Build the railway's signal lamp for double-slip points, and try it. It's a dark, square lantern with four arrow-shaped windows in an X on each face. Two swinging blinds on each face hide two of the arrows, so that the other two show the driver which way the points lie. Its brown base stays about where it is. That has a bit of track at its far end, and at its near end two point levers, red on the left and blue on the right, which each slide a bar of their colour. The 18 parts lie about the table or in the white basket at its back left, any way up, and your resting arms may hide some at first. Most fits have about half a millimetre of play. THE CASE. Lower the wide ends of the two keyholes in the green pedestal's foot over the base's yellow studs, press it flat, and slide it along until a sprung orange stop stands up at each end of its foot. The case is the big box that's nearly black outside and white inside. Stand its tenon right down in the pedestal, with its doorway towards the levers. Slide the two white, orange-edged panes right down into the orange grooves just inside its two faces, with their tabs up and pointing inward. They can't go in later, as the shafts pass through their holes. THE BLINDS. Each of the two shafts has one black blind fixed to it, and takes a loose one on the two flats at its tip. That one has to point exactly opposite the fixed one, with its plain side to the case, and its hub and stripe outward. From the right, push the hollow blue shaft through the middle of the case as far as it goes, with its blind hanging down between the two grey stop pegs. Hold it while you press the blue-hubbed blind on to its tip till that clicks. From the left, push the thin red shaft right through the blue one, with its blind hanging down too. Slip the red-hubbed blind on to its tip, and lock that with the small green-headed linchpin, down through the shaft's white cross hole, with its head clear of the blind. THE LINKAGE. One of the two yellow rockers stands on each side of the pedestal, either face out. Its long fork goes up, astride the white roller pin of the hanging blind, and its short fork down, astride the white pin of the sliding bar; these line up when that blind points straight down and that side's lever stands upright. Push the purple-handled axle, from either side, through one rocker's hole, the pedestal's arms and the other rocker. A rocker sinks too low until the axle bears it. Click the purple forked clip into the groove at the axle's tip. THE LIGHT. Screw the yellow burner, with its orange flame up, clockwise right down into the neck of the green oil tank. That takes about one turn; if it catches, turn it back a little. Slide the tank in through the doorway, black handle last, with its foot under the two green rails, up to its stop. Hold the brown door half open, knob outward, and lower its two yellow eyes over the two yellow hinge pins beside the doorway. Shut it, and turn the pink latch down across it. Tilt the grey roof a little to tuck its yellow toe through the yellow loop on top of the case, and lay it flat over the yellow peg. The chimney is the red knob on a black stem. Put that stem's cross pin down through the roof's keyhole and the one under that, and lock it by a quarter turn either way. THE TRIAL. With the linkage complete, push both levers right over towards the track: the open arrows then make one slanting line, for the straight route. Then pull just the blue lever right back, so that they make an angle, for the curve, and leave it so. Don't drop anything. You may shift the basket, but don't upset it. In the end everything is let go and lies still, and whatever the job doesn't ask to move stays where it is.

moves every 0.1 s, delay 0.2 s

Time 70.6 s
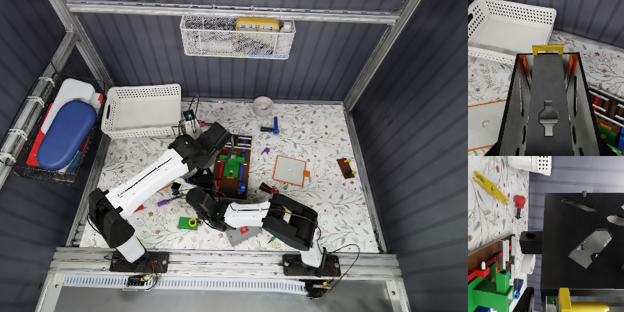C562 R479710350488517598491402516021 L472685365473563573594500535064

R508493488501503502500
R508496491501503501500
R508497491500503500500
R507496489500503501500
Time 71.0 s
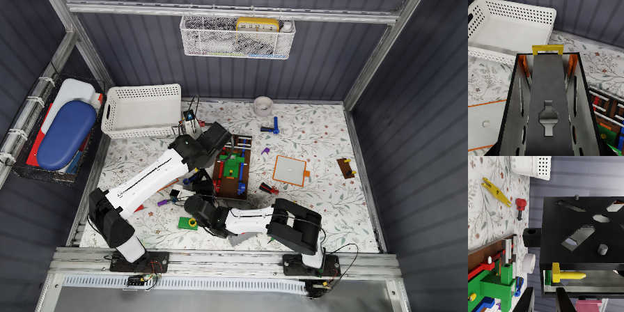C562 R479708345487516598492402516021 L472685365473563573594500535064

R506494488500503501500
R507494488501503501500
R507496490501503501500
R507497493501503501500
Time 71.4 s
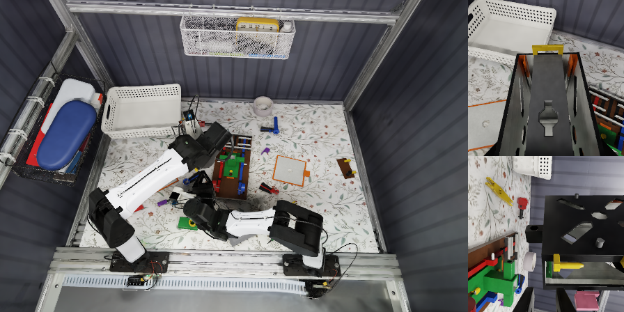C562 R479707342487517598492402516021 L472685365473563573594500535064

R506497496501503501500
R506496498501503501500
R506496498
R505496498
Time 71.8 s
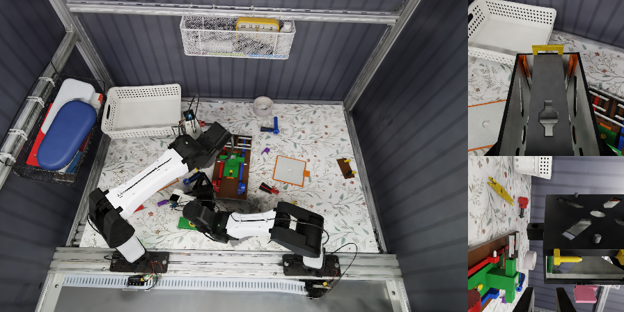C562 R480708341488517598492402516021 L472685365473563573594500535064

R505496498
R504497498
R503498498
R502500499
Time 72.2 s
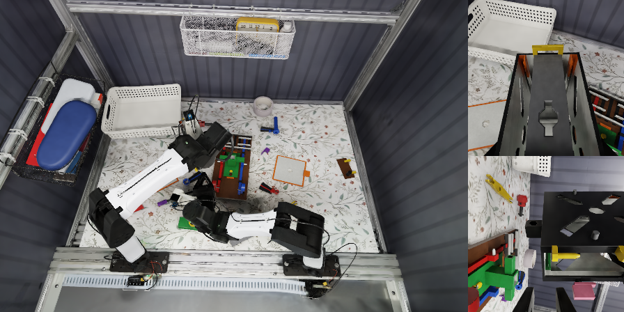C562 R480707341489516598493401516021 L472685365473563573594500535064

hold
hold
hold
hold
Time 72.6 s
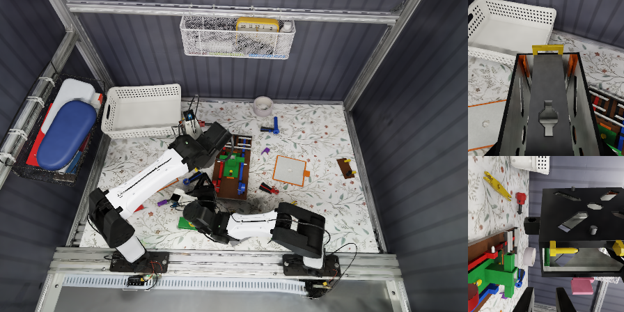C562 R481707341490516598493401515021 L472685365473563573594500535064

R510498497499499501500
R521496494499500503500
R534494496496500510500
R538493500493500518500
R526496502494499516500
R525499504492499518500
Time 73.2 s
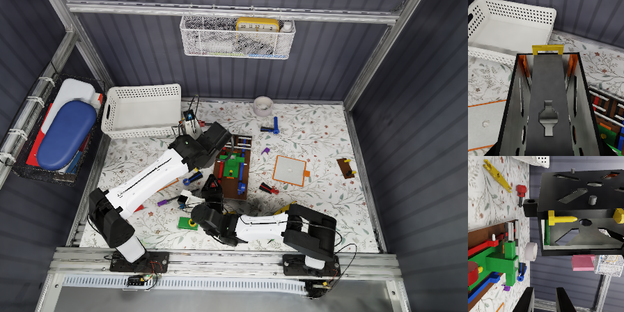C562 R491705338490517598500402517021 L472685365473563573594500535064

R527504505491498519500
R536505504489497522500
R539501505489498525500
R535499504489497526500 L515498501502506501490
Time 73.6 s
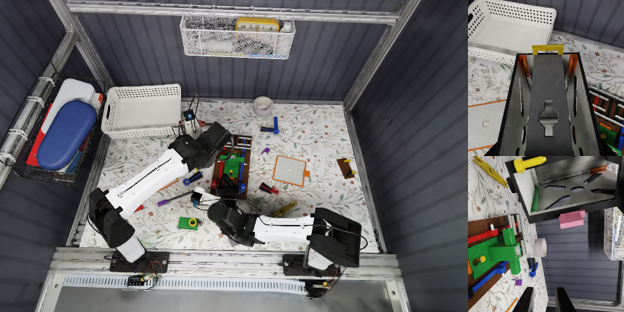C562 R503703339487521597519405523021 L472685365473563573594500535064

R531501503489496525500 L530497502504513502490
R519505502490496518500 L531497503505513502490
R519506501490495518500 L538498504506516502490
R522506502489495519500 L541499505506518503490
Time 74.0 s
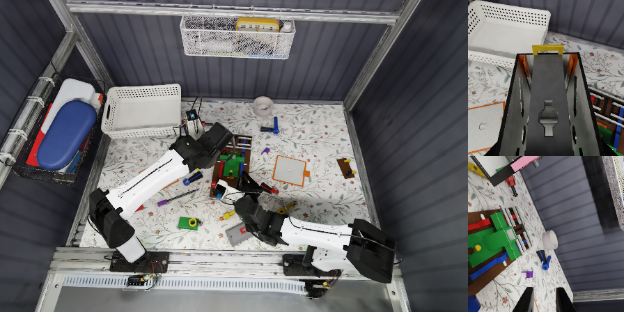C562 R517700340482524595545416529021 L479683365479560577597500526064

R519508501491495515500 L532499505505515502490
R521504501491495517500 L538499505505517502490
R521505500490494518500 L542499506506519502490
R516507499491494514500 L536501505505516502490
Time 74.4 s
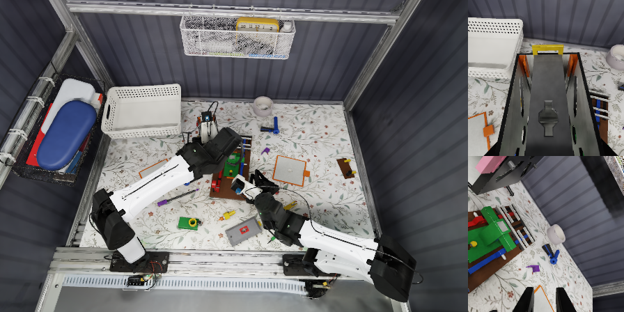C562 R526699340478525594559426533021 L487683366489556582599501513064

R519504500490495517500 L541505505505517502490
R520506500489493518500 L546508506506519502490
R515509499490493514500 L539509506505515502490
R517506498490493516500 L531521505503511501490
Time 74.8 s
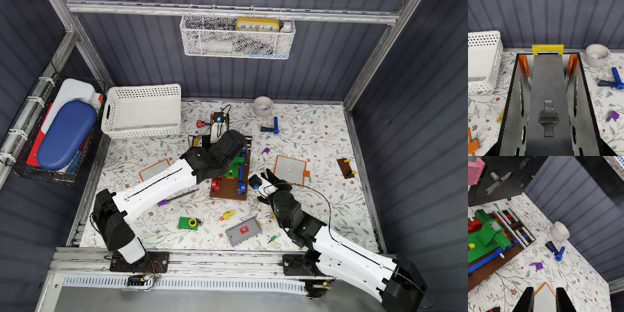C562 R536698341474526593571440536021 L497681366501551586600502497064

R516507497488491518500 L522532505501506501490
R527508499486492521500 L516530505500504501490
R528506498486491524500 L514522504
R508508494489488518500 L513512504
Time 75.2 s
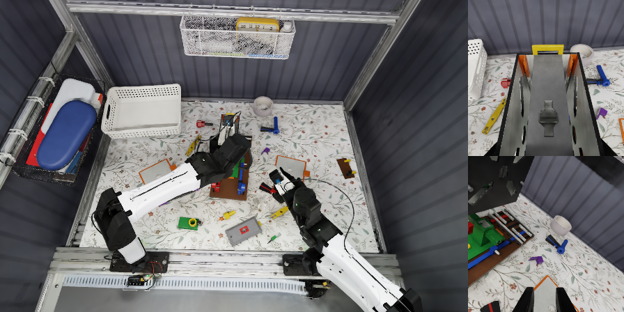C562 R550696342473526593583457536021 L502686366506550586599504490064

R501509493489485517500 L511508503
R498508493490485516500 L510509502
R508503496491489516500 L509510502
R502501496494489514500 L508510501
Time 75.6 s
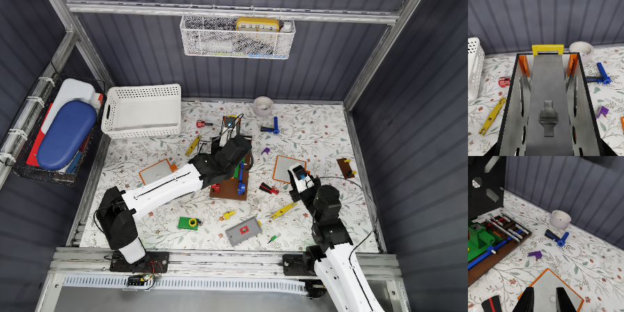C562 R560697342467527591589477539021 L503687367508549587599503489064

R497499495495489512500 L506509501
R496498496496489511500 L504505500
R499497497496491509500
R501497499497493508500
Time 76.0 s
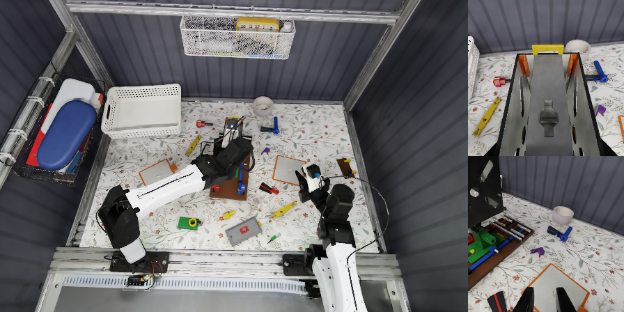C562 R563697341461526588590488543021 L505690367509550586599504487064

R499495499497493508500
R500493500498493507500
R501492500499494507500
R500491500500494506500
